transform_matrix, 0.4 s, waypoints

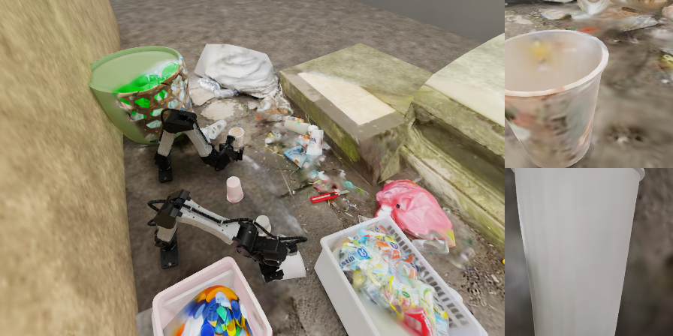R 409 -465 119, 44 -14 -89, -4 -99 14, 94. L 409 233 72, 59 78 -18, 80 -60 0, 94. Camera 251 -718 1034, 17 62 -77, 96 -27 0
right matrix: 0.899 -0.037 0.435 0.409 0.027 -0.990 -0.140 -0.465 0.436 0.138 -0.889 0.119; gripper: 0.094
left matrix: 0.108 0.797 0.594 0.409 0.147 -0.604 0.783 0.233 0.983 0.003 -0.182 0.072; gripper: 0.094

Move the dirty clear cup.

right matrix: 0.860 -0.039 0.509 0.417 0.033 -0.991 -0.132 -0.460 0.510 0.130 -0.851 0.143
left matrix: 0.153 0.798 0.583 0.404 0.121 -0.601 0.790 0.233 0.981 -0.050 -0.188 0.059
